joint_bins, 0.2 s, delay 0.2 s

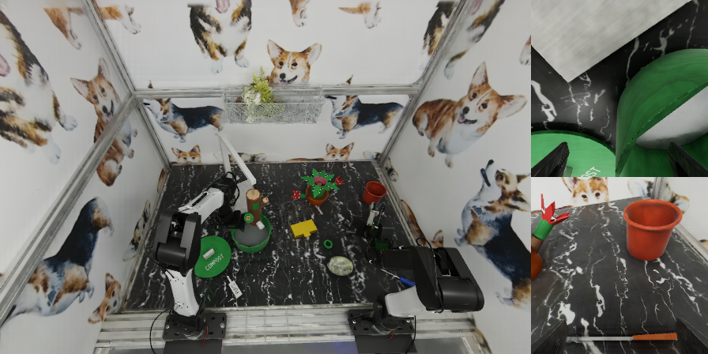R joints -5 84 17 40 7 6, 353 -351 68, 87 -19 -46, -23 -97 -3, 95. L joints -14 108 77 -59 6 -10, 328 205 54, -4 -10 -99, -7 -99 11, 90. Camera -129 70 893, 66 -1 -75, -2 -100 -1

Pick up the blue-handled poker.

128 128 128 128 128 128 255 137 123 126 130 130 139 242
